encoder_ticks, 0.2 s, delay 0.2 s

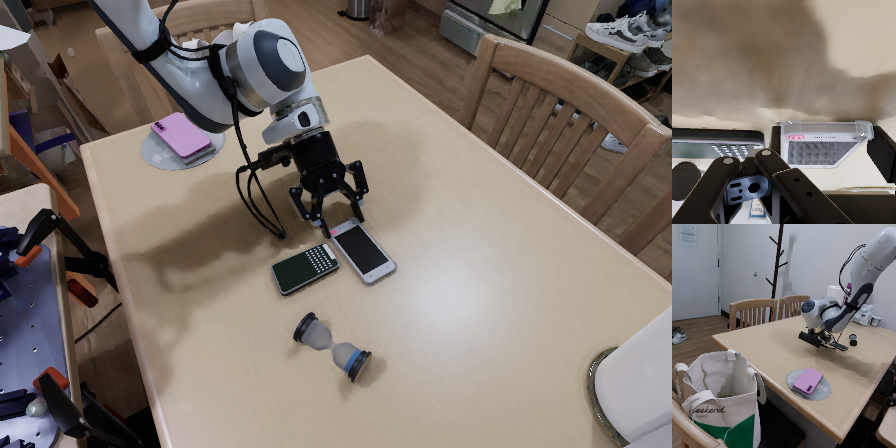R joints 22 44 -16 -109 -49 132 139, 586 -69 12, 2 -71 -71, 100 3 -1, 65. Camera 372 -423 533, 31 55 -78, 87 -49 -1
2299,2549,1870,810,1493,3555,3627,65

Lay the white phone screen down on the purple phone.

2212,2411,1917,726,1589,3634,3468,26
